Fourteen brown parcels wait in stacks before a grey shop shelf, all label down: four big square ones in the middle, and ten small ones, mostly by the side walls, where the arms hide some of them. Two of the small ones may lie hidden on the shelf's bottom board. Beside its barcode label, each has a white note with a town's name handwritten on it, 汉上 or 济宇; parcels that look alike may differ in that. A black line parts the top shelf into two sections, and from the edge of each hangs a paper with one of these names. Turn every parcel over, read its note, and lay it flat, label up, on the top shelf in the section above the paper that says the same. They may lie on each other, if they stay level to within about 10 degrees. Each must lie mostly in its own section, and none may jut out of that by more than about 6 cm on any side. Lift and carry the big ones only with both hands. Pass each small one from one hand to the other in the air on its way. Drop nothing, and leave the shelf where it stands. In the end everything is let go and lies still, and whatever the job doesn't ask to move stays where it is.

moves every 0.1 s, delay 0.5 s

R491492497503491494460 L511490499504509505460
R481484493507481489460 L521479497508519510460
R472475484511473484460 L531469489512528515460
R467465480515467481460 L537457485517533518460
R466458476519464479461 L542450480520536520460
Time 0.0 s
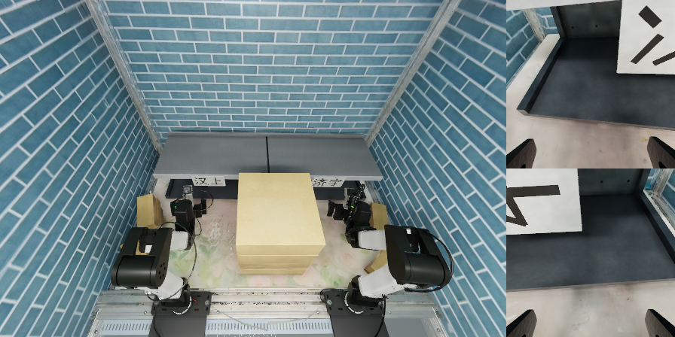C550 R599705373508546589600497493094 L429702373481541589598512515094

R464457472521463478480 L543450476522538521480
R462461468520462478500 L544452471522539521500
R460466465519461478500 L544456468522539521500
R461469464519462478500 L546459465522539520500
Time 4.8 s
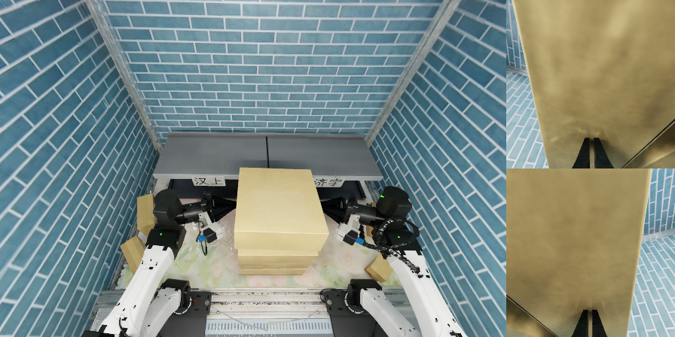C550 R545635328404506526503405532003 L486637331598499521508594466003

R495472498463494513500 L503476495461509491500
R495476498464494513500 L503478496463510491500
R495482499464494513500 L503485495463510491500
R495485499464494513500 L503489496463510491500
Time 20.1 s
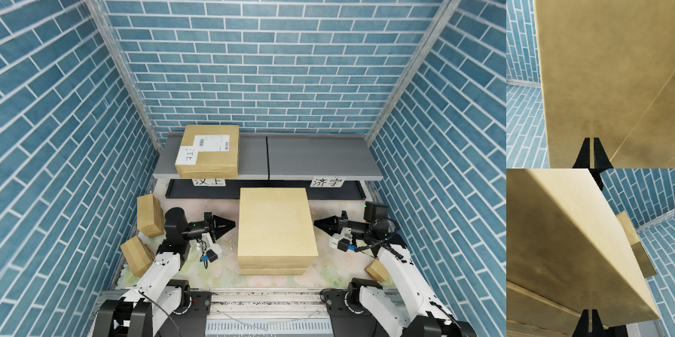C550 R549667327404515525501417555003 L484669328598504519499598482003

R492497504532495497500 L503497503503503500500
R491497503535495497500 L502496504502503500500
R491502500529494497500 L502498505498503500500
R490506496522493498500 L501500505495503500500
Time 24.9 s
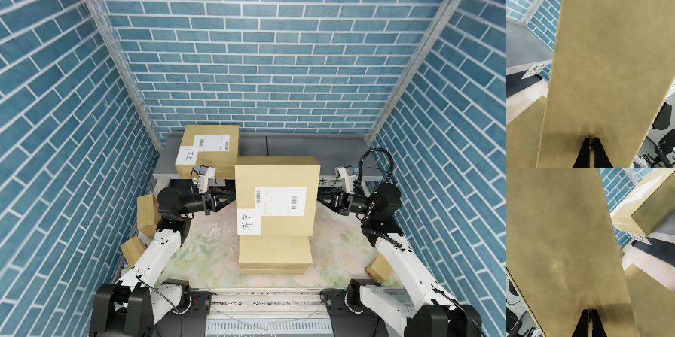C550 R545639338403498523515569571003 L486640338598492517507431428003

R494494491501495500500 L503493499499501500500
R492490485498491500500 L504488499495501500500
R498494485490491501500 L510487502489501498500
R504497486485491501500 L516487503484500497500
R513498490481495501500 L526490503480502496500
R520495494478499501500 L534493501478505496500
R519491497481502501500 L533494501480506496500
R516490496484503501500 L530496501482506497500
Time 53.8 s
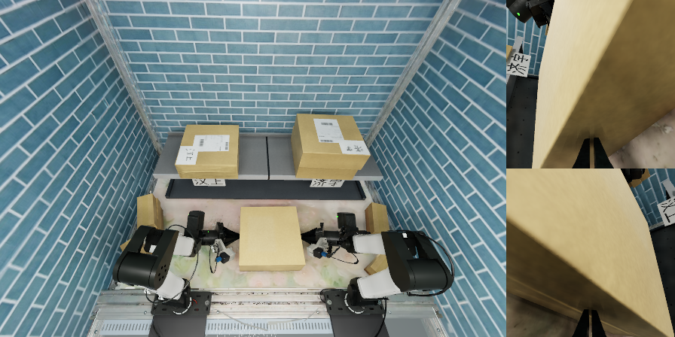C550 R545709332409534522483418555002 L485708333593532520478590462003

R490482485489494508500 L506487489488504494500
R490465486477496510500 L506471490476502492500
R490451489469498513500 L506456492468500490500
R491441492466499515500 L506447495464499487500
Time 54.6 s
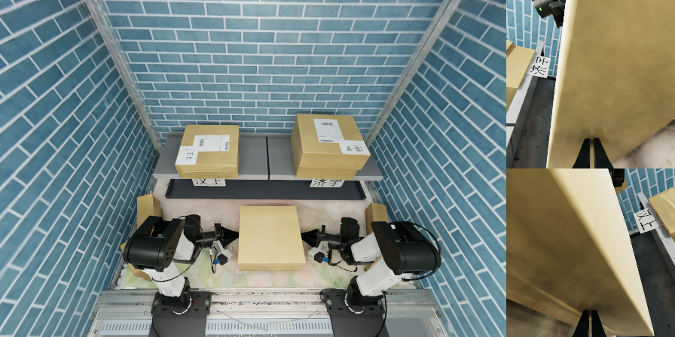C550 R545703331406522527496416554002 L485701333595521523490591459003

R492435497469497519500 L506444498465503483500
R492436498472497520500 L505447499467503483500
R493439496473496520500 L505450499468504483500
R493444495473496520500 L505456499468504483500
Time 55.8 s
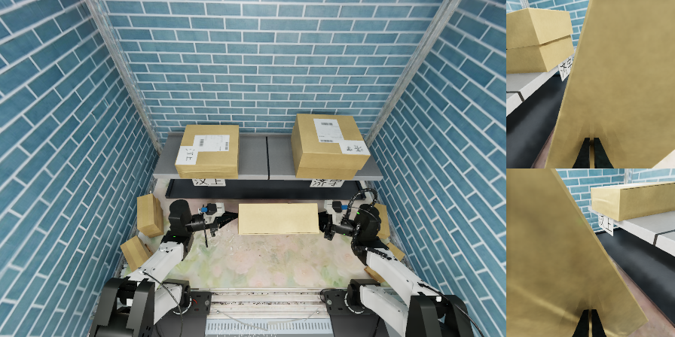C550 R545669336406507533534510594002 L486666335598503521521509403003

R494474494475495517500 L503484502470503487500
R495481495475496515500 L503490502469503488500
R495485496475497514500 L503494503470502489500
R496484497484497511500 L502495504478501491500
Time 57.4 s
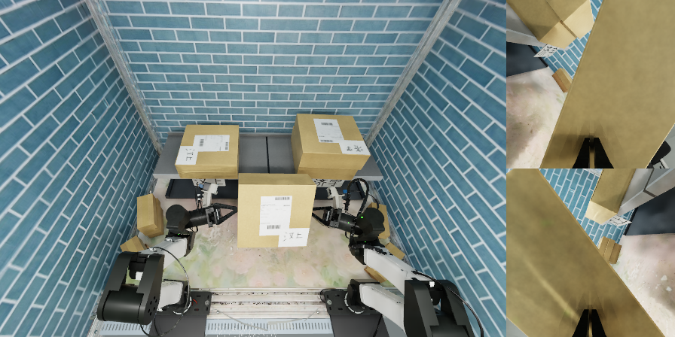C550 R545662339406496535512591541002 L485660337598492520506422438003

R495481495514498500500 L502491502508498499500
R496481496514499500500 L502491502508498499500
R500500500500500500500 L500500500500500500500
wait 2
R499493500505500500500 L500495503504498500500
R499488499508500500500 L500493504505498499500
R499488499509500500500 L500493504506498499500
R499488500509500500500 L500493503506498499500
R499489500508500500500 L500494503505498499500
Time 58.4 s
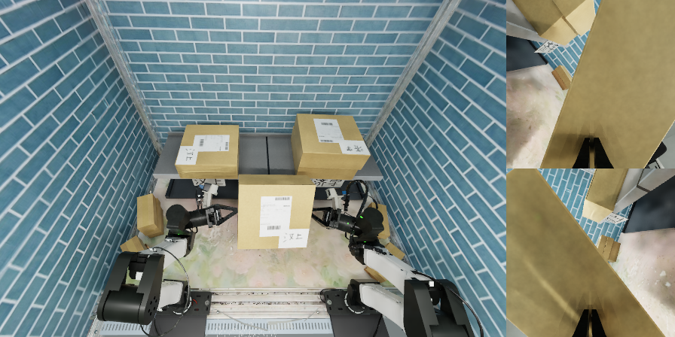C550 R545665339406498535512593535002 L485662336598493519505419441003

R499491500507500500500 L500496504503498500500
R499493500505500500500 L500498504
R499494500503500500500 L500498503
R499496500 L500499503
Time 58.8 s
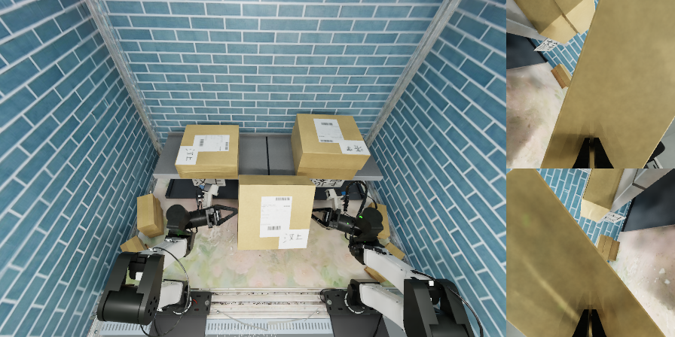C550 R545665339406499535512593535002 L485662336598493518505419441003

R499497500 L500499502
hold
hold
hold
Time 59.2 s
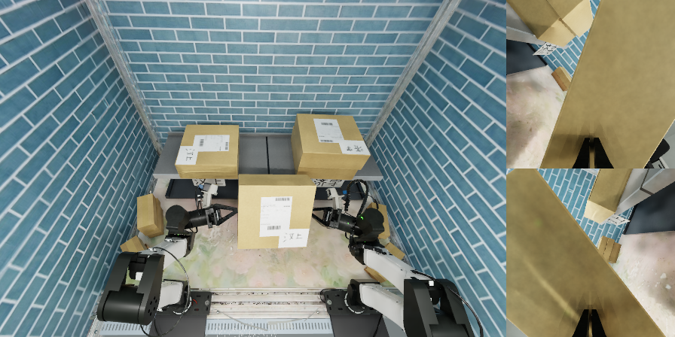C550 R545663339406497535512591539002 L485661336598492519506422438003

L501500498
L501499498
L501499498
L501499498
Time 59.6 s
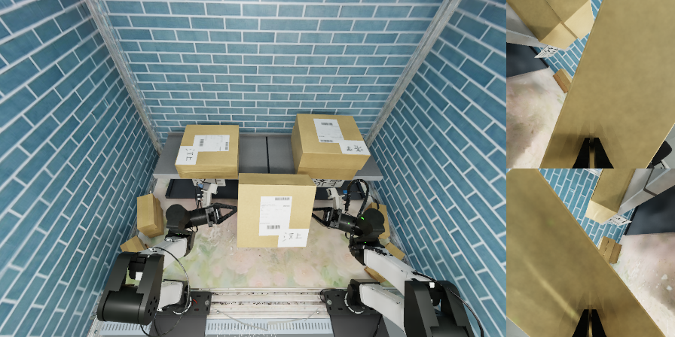C550 R545662338406496535512591541002 L485661337598492520506422438003

L501499498
R496499494503497500500 L504501493501503500500
R492496488507495500500 L508502487502505499500
R489489490500496502500 L504495486495507499500
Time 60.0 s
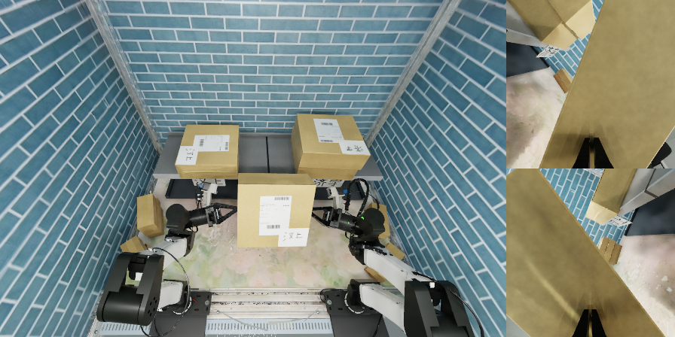C550 R545662339406496535512590541002 L485661337598492521507421439003

R485484493492497503500 L501488485488508499500
R477468493485496505500 L491473485481508498500
R470455494481494507500 L483459487478507498500
R464450494478492507500 L478455489476505498500
R462454495475491507500 L476458491474504498500
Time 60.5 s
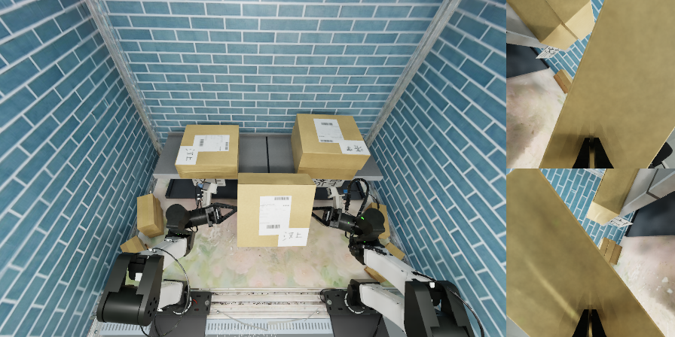C550 R545661339407495536512590543002 L485660337597492521507422438003

R459464499471490506500 L474467495469502497500
R457472502468489505500 L472474499466500496500
R454480509465488503500 L470476503467498496500
R453486515464488501500 L469475505471496496500
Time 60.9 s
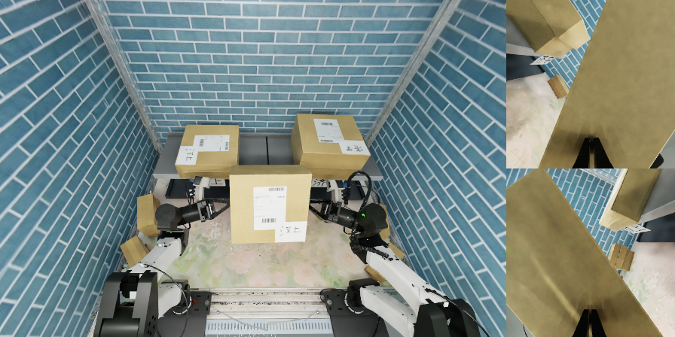C550 R539646339407491536506591540002 L479648337596490525505417445003

R456494520466490499500 L473477503475496496500
R458502523467491497500 L477480501478497497500
R462511526468493496500 L482484500480498496500
R463516528468494494500 L485483500481498496500
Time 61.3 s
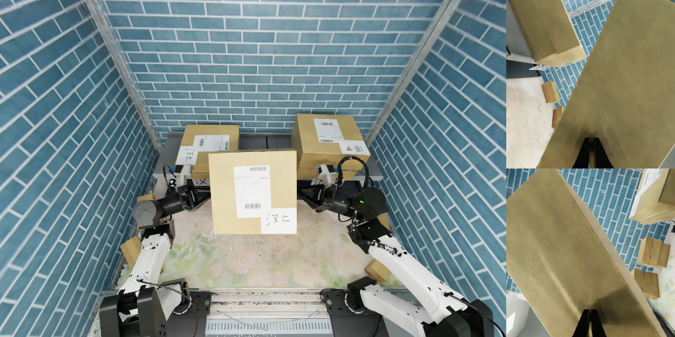C550 R527626337405486528494596527002 L468635340593491535504406466003

R461520533467494493500 L485481505482495495500
R458522537466494491500 L484478510482493495500
R454526544465495490500 L483478519483490495500
R451533548464496489500 L483485525483490495500
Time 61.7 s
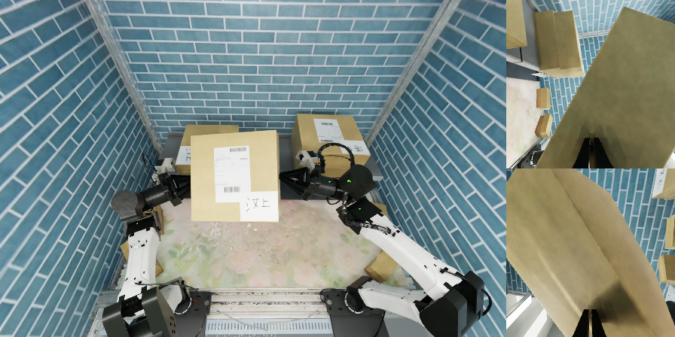C550 R514613340403486518487599507002 L456626346587494548500401489003

R450540552465498487500 L486493530484492496500
R450544554466499487500 L489493532486494498500
R453544555471502487500 L496491533492497503500
R456544555474505488500 L504491534495500507500
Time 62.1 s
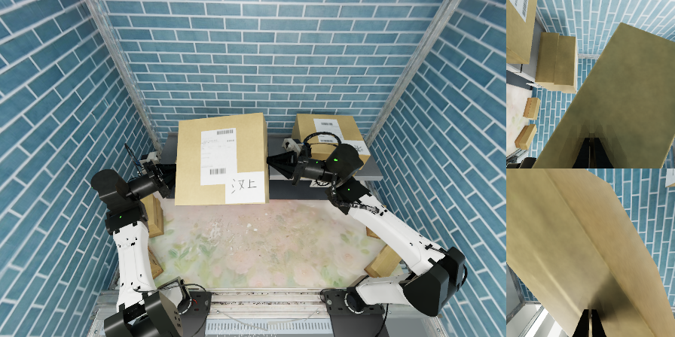C550 R505605348402487514485599491002 L446617352579498562494400505003

R460546556478509489500 L512495535499507514500
R461548556481511489500 L519497535503512518500
R463550557485514491500 L526501533506521522500
R463550556488515492500 L532505530508527523500
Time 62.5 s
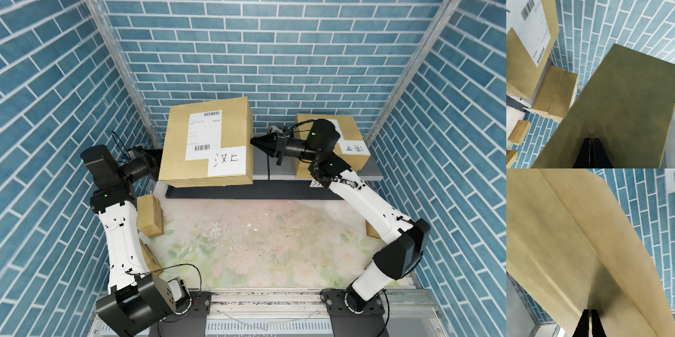C550 R493603364401493515489596473002 L435615367563508577487403521003

R464552547490514495500 L537507531510532521500
R463551539493513497500 L540511529511535518500
R463563525492509497500 L539516524511533513500
R461568515492505497500 L536518520511530508500
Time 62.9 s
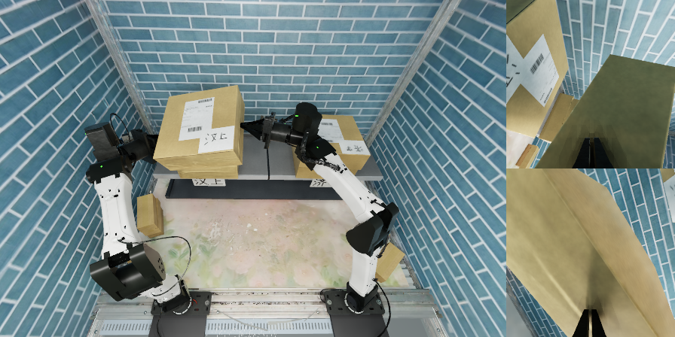C550 R486602381404496526488593467002 L427617384553523582499404527003

R460573503491499496500 L536518509509525502500
R461572494490495496500 L536512504508522499500
R464570487490492495500 L539509497506519495500
R465571483488490494500 L540508495504517493500
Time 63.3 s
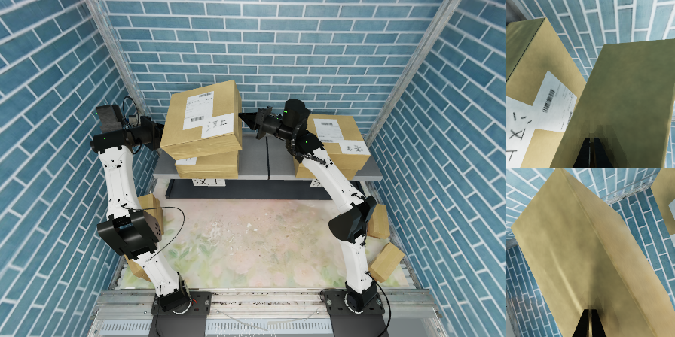C550 R485607399412497547480593469002 L426623400558535574528407522003

R466567479488489494500 L541509493502516490500
R466560476488489494500 L542499490503515490500
R467557475489489495500 L542497488502515491500
R468558475488489495500 L541505488499514490500
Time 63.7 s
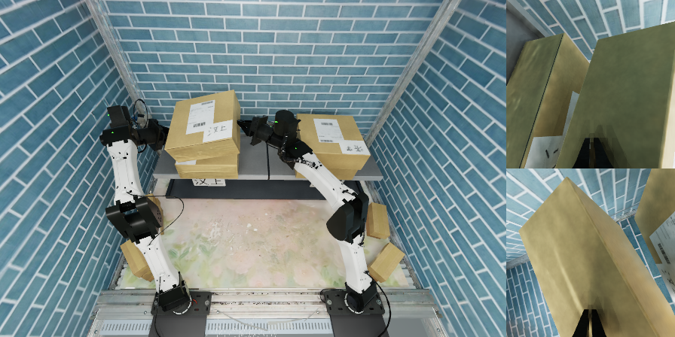C550 R483621407418501557479592467002 L423635407559541569541411518003

R472554478489491495500 L536509490497511492500
R476544481491493496500 L531514490496509493500
R484534488493496497500 L521518491493505495500
R493536496492500496500 L511522491490502497500
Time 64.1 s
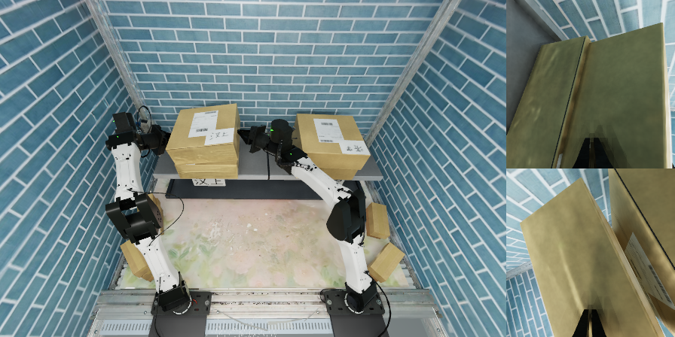C550 R483634409420509559482591462002 L422643409559543569542411519003

R500532499491501495500 L505519489489502496500
R508527502491501495500 L499516487488502496500
R517519498491501496500 L490501488492501496500
R525509494492501497500 L481489491497501496500
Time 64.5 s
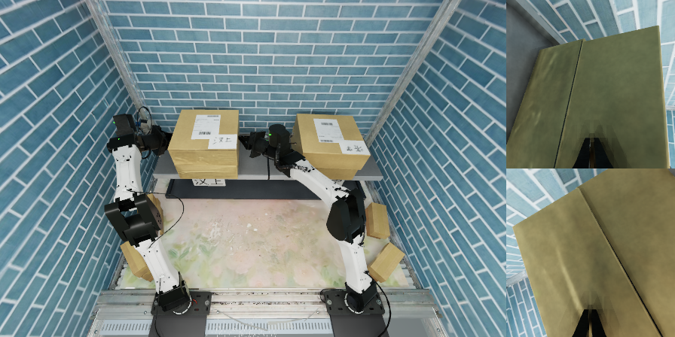C550 R484642410421514560484589458002 L422643409558541571544412516003

R524507495494501497500 L483491493499501496500
R523498500497503499500 L486499494498501495500
R520495505499504500500 L490513495495500494500
R520501508498504499500 L492517498494500494500
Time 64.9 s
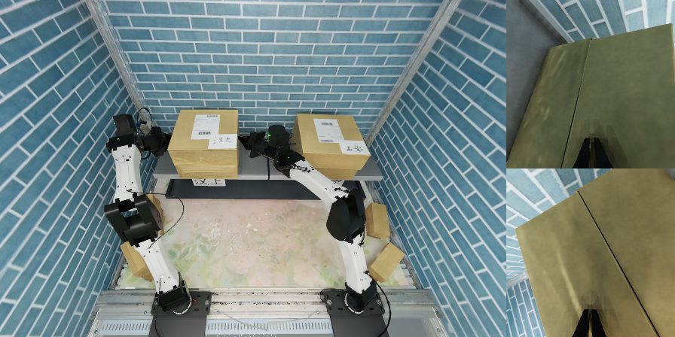C550 R484642410422515561484589458002 L421644408556545570546413520003

R519504509497504499500 L492516499495500495500
R519504509497505499500 L491515499496500495500
R516503507498504499500 L492513500496500496500
R514500507499504500500 L494509500498500497500
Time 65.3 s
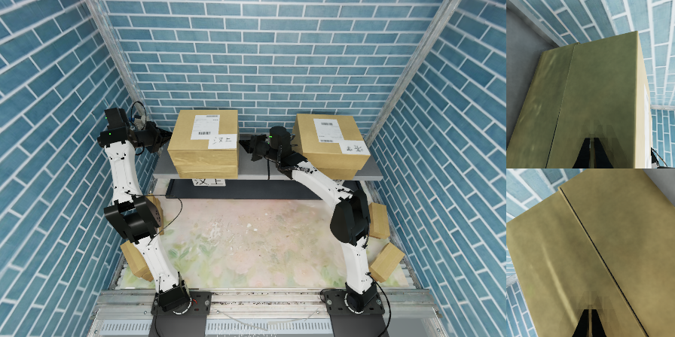C550 R485644406420519558487588453002 L419638407556544570547413517003

R509498505 L499504500
R503499502
L501498500
L500498500
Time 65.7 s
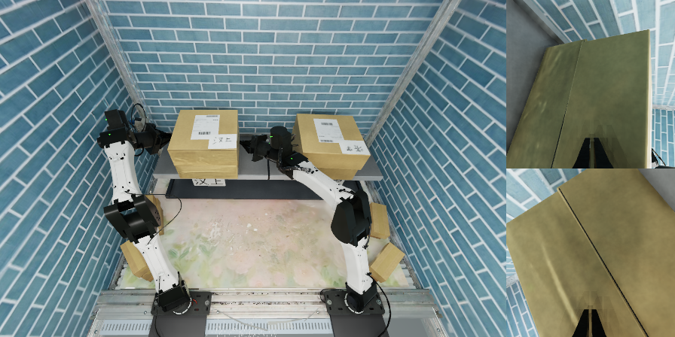C550 R486645406421520558488587452002 L418640406557545569544413520003

hold
L500497500
L500498500
L500498500
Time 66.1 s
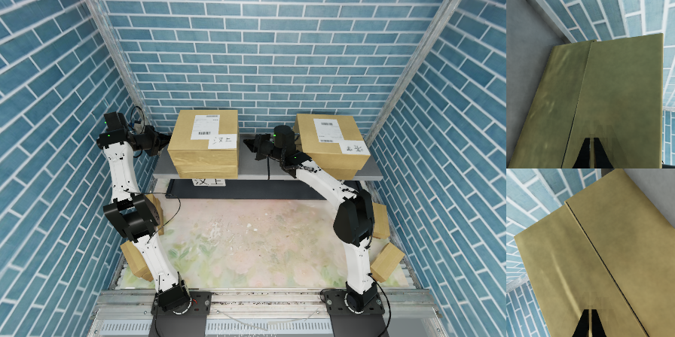C550 R489644407422521559487587452002 L417642406558545568542412522003

L500497500
L500495500
L500496500
R501489494507501503500 L497501486499499508500
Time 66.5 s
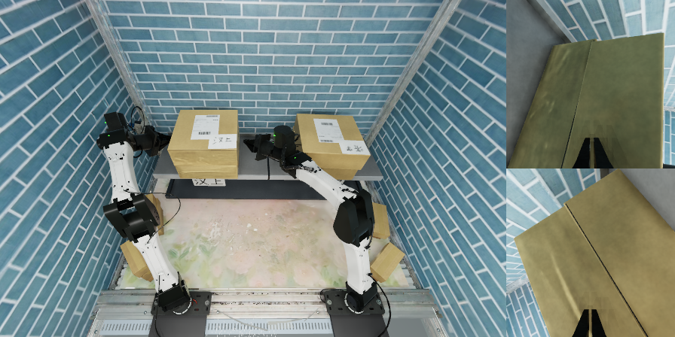C550 R489645407422521560486586452002 L417642406559545567542412522003

R502478488513502506500 L494506473496499514500
R507474471518501508500 L490508453494498521500
R507467455522499509500 L487505438492497524500
R509471437526496508540 L487505425490497526500
R511475428529495507540 L488508420488496527500
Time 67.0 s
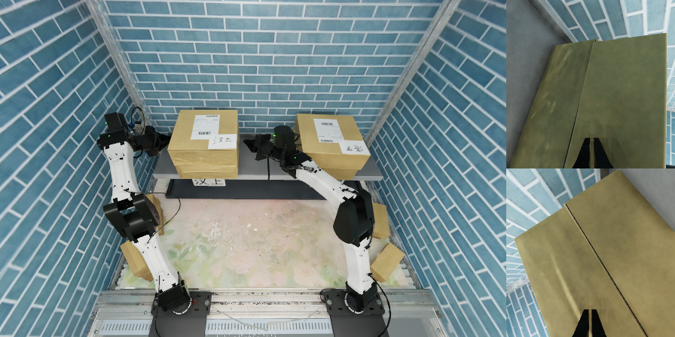C550 R489645407423521560486587452002 L417643406559545567542412522003

R508486422531493504540 L490515418486496525500
R504494419531492501538 L491522417484496523500
R513501422532492496529 L490525418483496521540
R525505426533492493510 L490527418482496519540
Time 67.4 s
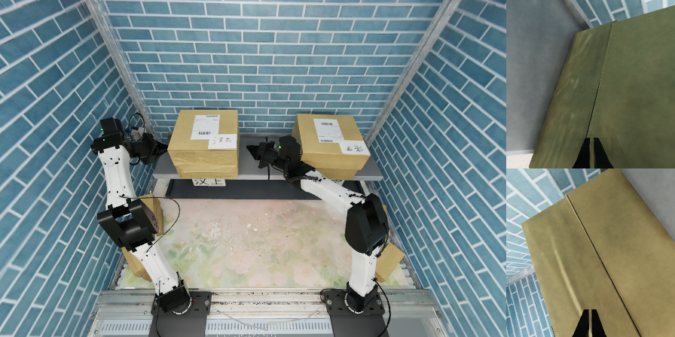C550 R493645397423512562482590460012 L415645394550556566555421526003

R541508434533493490500 L489529419481496518540
R547511439532493488500 L489530418481497517540
R552515444531493487500 L489531418480497516540
R554520448529494487500 L489531418480497515521
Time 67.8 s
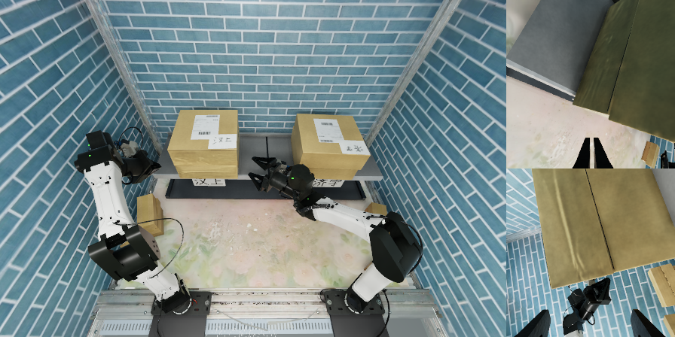C550 R496646371417498556484597480074 L413647369533571562570438534012

R551521454527495488500 L489531419479497515506
R546522458524495489500 L488531419478498514500
R536517471518498492500 L484531421477493515500
R528515481512501494500 L481530422477489515500
